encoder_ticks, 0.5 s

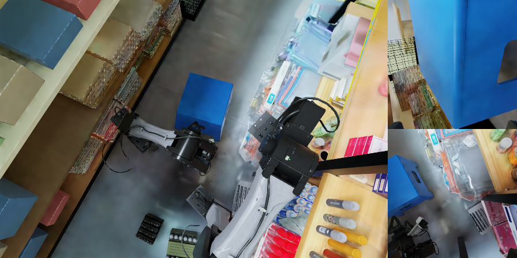R joints 15 78 99 -85 7 13, 275 -176 783, 45 0 -89, 0 -100 0, 92. L joints -71 154 55 -12 -58 -23, 212 76 312, 75 46 -49, -43 -23 -87, 91. Camera 30 -104 1359, 17 17 -97, 71 -71 0
2217,2932,3173,1084,2131,2200,92,1246,3800,2671,1917,1388,1785,91

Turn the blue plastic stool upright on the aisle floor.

2217,2932,3173,1084,2131,2200,92,1246,3800,2671,1914,1380,1784,92
